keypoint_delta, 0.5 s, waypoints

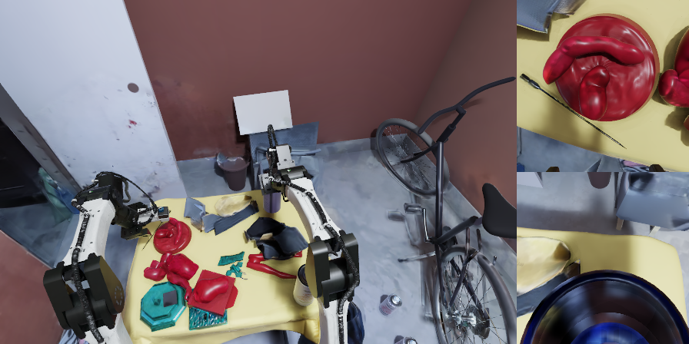R 42 686 610, -16 77 62, 97 1 25, 68. L -378 739 468, 19 94 29, 21 25 -95, 51. Camera 889, -1 72 70, 100 2 0

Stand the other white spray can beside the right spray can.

R495434385522485530503484509 L500500500502501496500499504
